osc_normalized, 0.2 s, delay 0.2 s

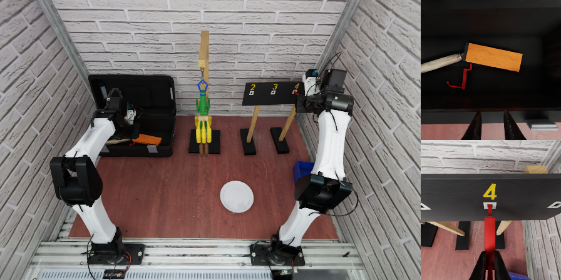R 472 -396 370, 76 3 -64, 5 -100 2, 11. L 464 308 169, 45 0 -89, -1 -100 0, 26. Camera -140 -39 904, 62 -1 -79, 0 -100 1

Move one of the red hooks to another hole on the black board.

[0.003, -0.003, -0.002, 0.000, 0.000, 0.000, 1.00, 0.000, 0.000, 0.000, 0.000, 0.000, 0.000, 0.44]
